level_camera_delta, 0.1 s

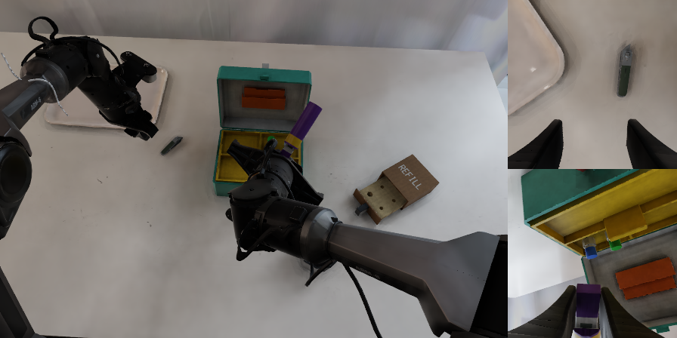R 50 548 331, 21 64 74, -85 -26 47, 17. L -232 605 446, 11 98 16, 79 0 -61, 47. Camera 693, 0 87 50, 100 -1 0

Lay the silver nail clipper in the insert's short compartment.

R491499504502510509483 L485515500497505503501
